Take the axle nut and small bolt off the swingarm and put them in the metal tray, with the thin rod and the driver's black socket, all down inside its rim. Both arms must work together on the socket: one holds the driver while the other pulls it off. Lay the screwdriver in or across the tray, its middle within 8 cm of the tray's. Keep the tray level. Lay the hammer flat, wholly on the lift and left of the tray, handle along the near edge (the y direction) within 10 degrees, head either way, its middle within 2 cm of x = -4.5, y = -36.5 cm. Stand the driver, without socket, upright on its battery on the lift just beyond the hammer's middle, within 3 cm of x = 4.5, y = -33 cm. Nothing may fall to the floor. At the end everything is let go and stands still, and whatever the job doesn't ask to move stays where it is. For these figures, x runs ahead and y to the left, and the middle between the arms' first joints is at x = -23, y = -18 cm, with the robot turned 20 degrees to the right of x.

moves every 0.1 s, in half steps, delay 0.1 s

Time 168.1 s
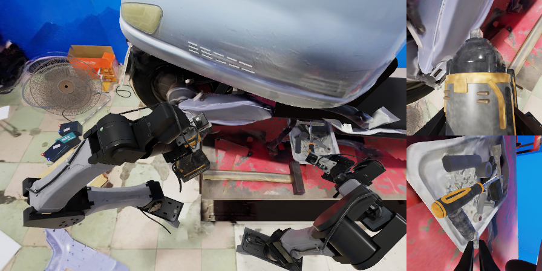C560 R630684334518562576531423556008 L489626323534576555548536420065

R530534560506492504492 L627484578529500493490
R520524561508492504492 L634490580530504490490
R514518563507492502492 L634492582530508490490
R509514547506494504492 L605488571528502491490
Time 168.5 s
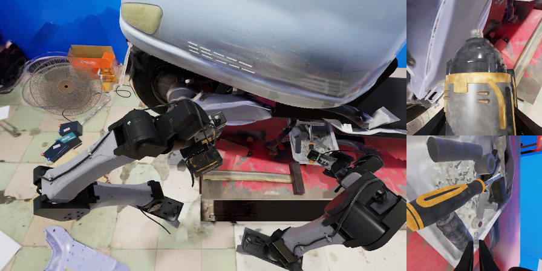C560 R635689340517562576529423557008 L502628328538575555543538418065

R509520539504498505492 L606486566526506489490
R508524537504500507492 L610486565528508489490
R507530542504500507492 L621490568528510489490
R507526534503500508492 L605486562525506487490
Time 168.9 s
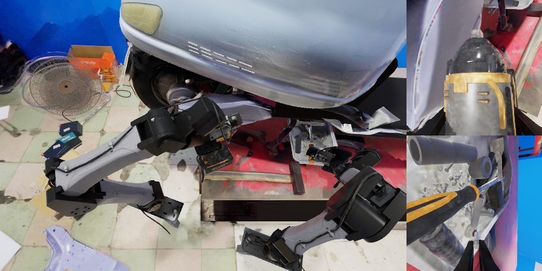C560 R636690345515561578527422556008 L513630331542574553535540415065

R509524528502502506492 L610482561524508484490
R511524526502502506492 L616474557525510481490
R509528528502502506492 L628474557525514481490
R506528525503502508492 L610470554525508479490
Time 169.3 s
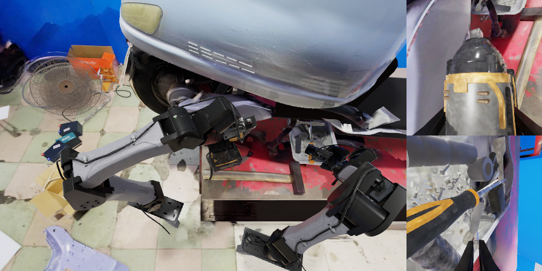C560 R636692348515561578527422556008 L523634333545574549526541413065

R506522519503502508492 L616462550526510477490
R508514516503502508492 L621452547525514473490
R507514515502502506492 L629448548527516472490
R506514513502502506492 L634460549526516470490
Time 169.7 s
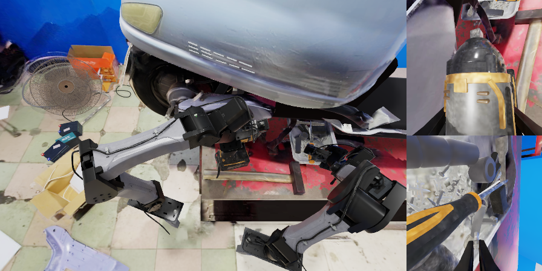C560 R636693349515561578527422556008 L533640335548576545518541411065

R504516513501502508492 L629462548525516467490
R503514509500500506492 L609468544526510464490
R501508508 L590478542524506465490
R497504503 L569490538524500469490
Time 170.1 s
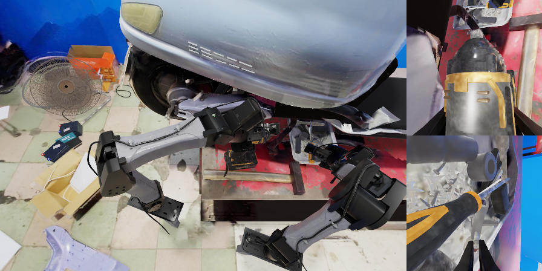C560 R637695351515561578529422556008 L544645337552575541511542410065

R496502501 L556502534521498474490
R496500501 L538500527516498484490
L526496521512498492490
L514502518509498497490
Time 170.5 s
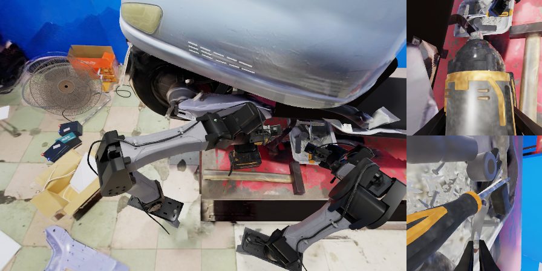C560 R637695351515561578530422555008 L547647337557571541512542410065

L514502518509498497490
L511504515508498499490
L506508513505498503490
L503512509504498505490
L498514507503498508490
L493518504502500512490
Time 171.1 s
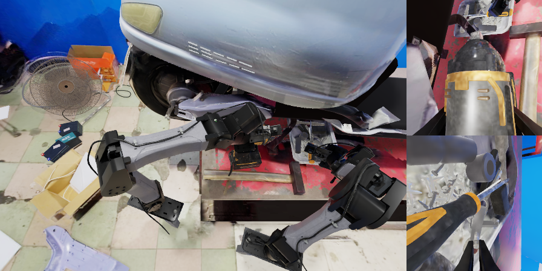C560 R637695351515561578530422555008 L547647337557571541512542410065

L493518504502500512490
L493518504502500512490
L493518504501500510490
L493518504501500510490
L493518504501500510490
L495518504501500510490
L495516504501500510490
L495516504501500510490
L493516504501500510490
L493516504501500510490
L492514503501498508490
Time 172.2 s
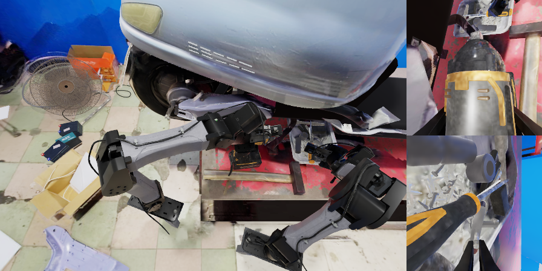C560 R637695351514561578530422555008 L547647337557572541511542410065

L492514503501498508490
L491514503501498508490
L491514503501498508490
L491514503501498508490
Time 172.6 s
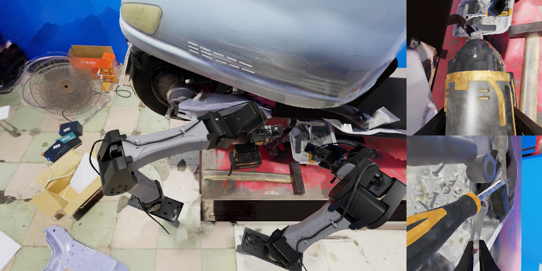C560 R637695351514561578530422555008 L547647338556572541511542410065

L490514501502498506490
L491512503502498506490
R500500500500500500514 L491510503502498506514
R500500500500500500509 L492508503502498506514
R500500500500500500507 L494506502502498506516
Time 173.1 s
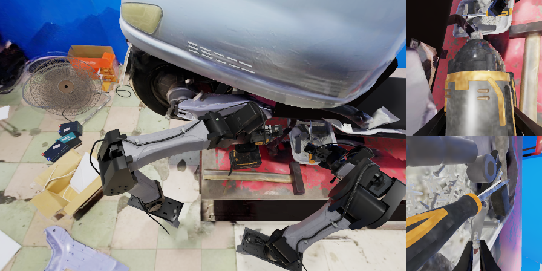C560 R637695351514561578530422555014 L548646338556571542510544411071

L493518498493496504505
R496486480 L470512487490494508500
R494470462 L454498475486494509500
R490456438 L441484462486492509500
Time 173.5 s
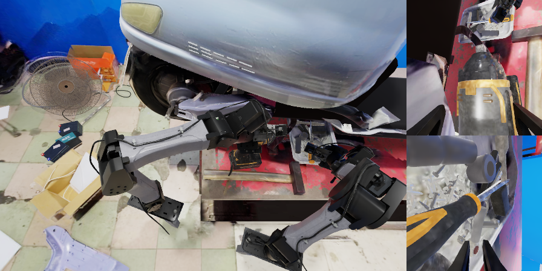C560 R637695351514561578530423556018 L549641337558568544509549413081

R483446417 L433476450484494508500
R490442417 L435506443479496513500
R488448420503500497506 L440546431470500525500
R484460427502498499506 L446574425466500532500
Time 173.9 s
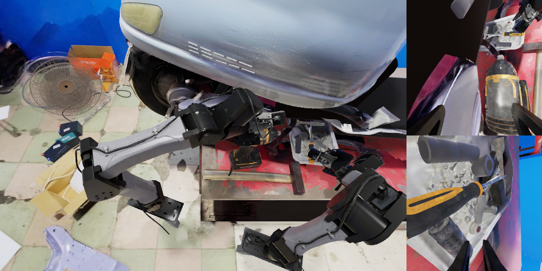C560 R636689341514561578531423555019 L543622336563557552517555419082

R481470430 L449580428464500533500
R484472440502498499505 L452578436465500528500
R482476447502498499505 L455578445466500526500
R483480455 L460582450466500526500
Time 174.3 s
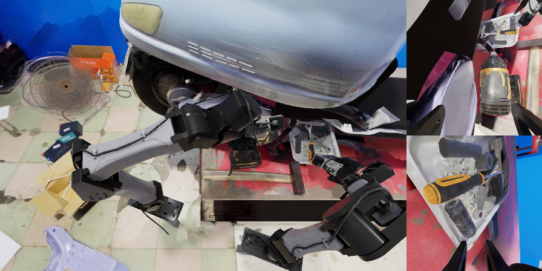C560 R635685332514561578531422555026 L539619331562559552516555418082

R485480461 L467584452467500528500
R487482468 L470586455467500528500
R486484471 L474590460466500526500
R486484471 L477594463466500526500
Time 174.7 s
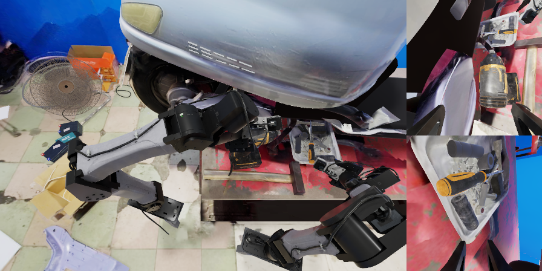C560 R634683328514561578531422555027 L537617329561560552516555418082

R486486469 L479594463468502525500
R487484468 L480592465468502525500
R489486472 L480592465468502525500
R489488478 L482588466470502525500
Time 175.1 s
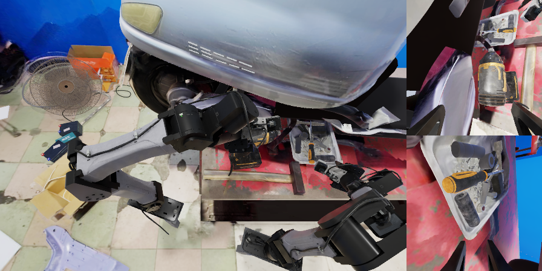C560 R634682326514561578530422555027 L536617328561561551516554417082

R488490483 L486578469473504521500
R489490485 L489560474480504517500
R491490486 L494538483487502511500
R491490486 L499520492494502506500
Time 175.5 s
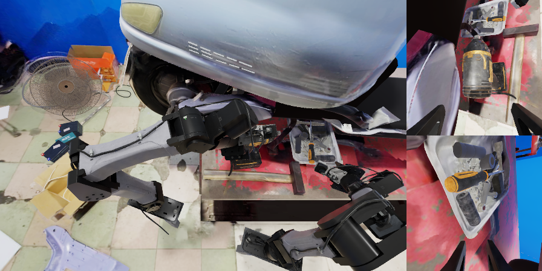C560 R633682325513561578530423555027 L534626325556570544512546412082

R492490490 L503510497
R496494493 L504506501
L503504503
hold
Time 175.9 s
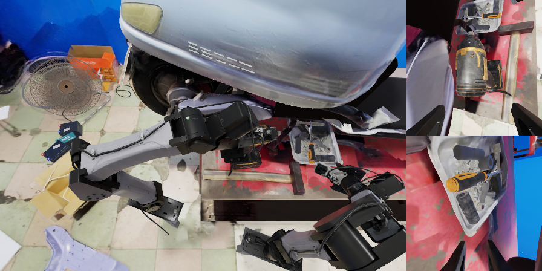C560 R633681323514560579530422555027 L533628324554573542511544411082

hold
hold
L501496502
hold
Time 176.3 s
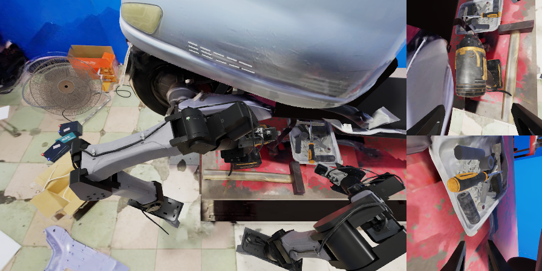C560 R633681323514560579530422555027 L533629324554573542510544411082

hold
hold
hold
hold
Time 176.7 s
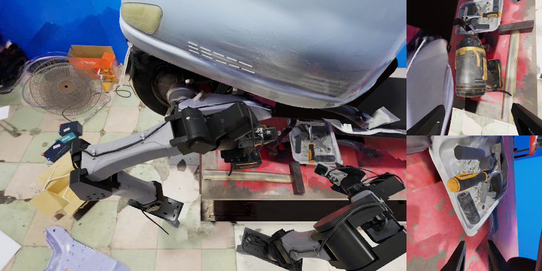C560 R632681323514560579530422555027 L533629324554573542510544411082

hold
hold
hold
hold
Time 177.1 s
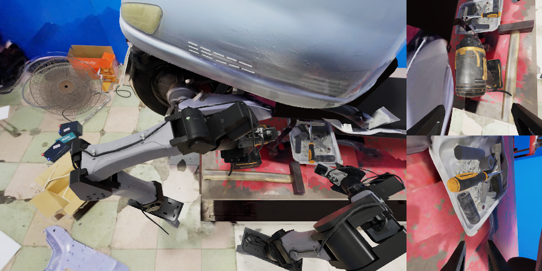C560 R632681323514560579530422555027 L533629324554573542510544411082

done
